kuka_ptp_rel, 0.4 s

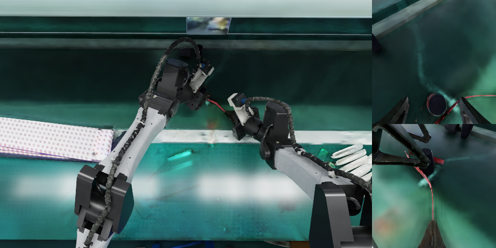R joints 2 130 73 18 -33 -24, 537 -142 12, 63 57 -52, 67 -74 0, 1. L joints -21 155 135 -22 21 17, 614 -51 43, 52 -58 -63, -74 -67 1, 67. Camera 252 1 683, 35 0 -94, 1 -100 0

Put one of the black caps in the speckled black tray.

R: GRIP(0.0)
L: PTP_REL {A1 -0.47, A2 0.70, A3 0.33, A4 0.46, A5 -0.83, A6 -0.51}
L: GRIP(35.2)
